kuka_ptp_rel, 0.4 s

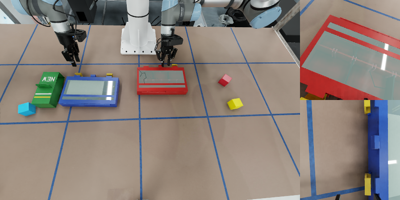R joints 8 -107 129 -67 76 -3, 263 -376 94, 34 -2 -94, 94 -4 34, 55. L joints -2 -108 -118 -89 -63 -108, 266 167 74, 46 3 -89, 30 -94 13, 40. Camera 803 7 704, -41 7 -91, 5 100 5

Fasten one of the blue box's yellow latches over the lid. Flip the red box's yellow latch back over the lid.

R: GRIP(54.7)
L: PTP_REL {A1 4.44, A2 6.79, A3 -2.45, A4 -3.51, A5 4.37, A6 7.06}
L: GRIP(39.5)
